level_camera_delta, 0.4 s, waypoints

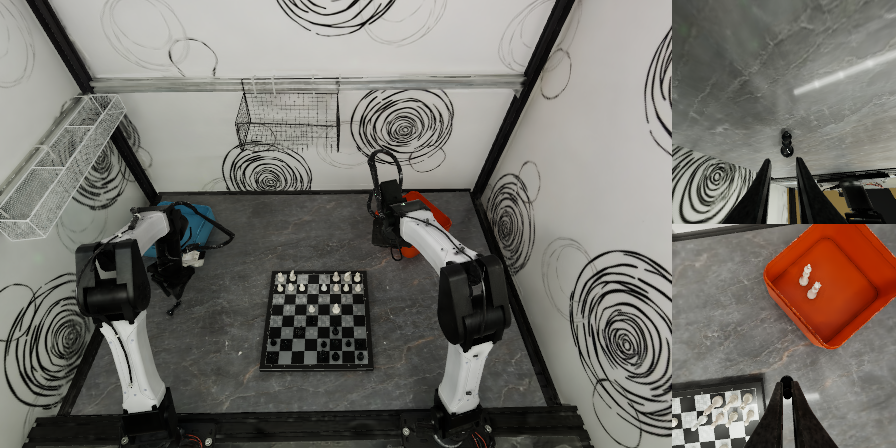R 148 767 582, 4 90 44, 99 1 -11, 8. L -439 847 459, -15 94 -31, 91 1 -42, 26. Camera 896, 0 77 64, 100 0 0

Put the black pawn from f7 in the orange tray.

R543508548498508500496 L498499489490500504499
